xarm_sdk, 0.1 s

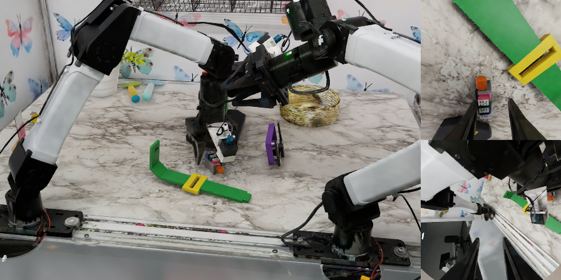R 122 -78 252, 8 87 -49, 29 -49 -82, 38. L 247 -16 35, -4 5 -100, -50 86 6, 45. Camera -722 -154 617, 87 12 -48, 14 -99 0
right.set_servo_cartesian([121.9, -77.9, 252.3, -120.7, -16.8, 4.7])
right.set_gripper_position(347)
left.set_servo_cartesian([247.1, -16.2, 35.0, 176.7, -0.5, -149.9])
left.set_gripper_position(413)

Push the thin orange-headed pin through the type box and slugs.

right.set_servo_cartesian([123.2, -77.2, 249.5, -121.2, -16.2, 4.9])
right.set_gripper_position(351)
left.set_servo_cartesian([253.1, -24.3, 49.7, 179.4, -0.5, -150.0])
left.set_gripper_position(419)
